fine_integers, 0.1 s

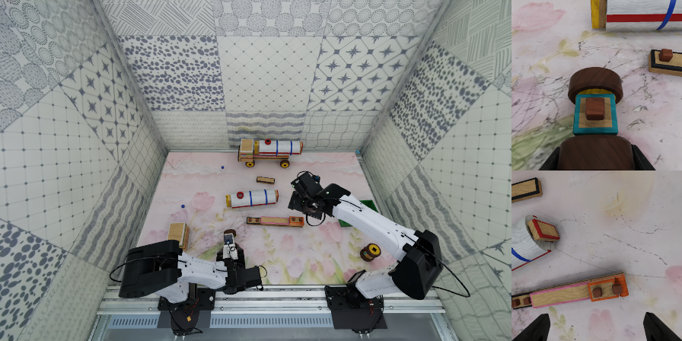R 293 -133 162, 43 3 -90, -30 -94 -18, 76. L 170 155 41, 83 11 -55, 13 -99 -1, 51. Camera -112 59 894, 63 -1 -78, -1 -100 0
29313,-13327,16190,-29190,5094,-6505,7553,17001,15468,4060,-26996,-1666,-14557,5094

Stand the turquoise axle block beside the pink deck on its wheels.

29301,-13302,16185,-29191,5083,-6500,7624,17650,15041,4418,-26569,-1774,-15516,1087
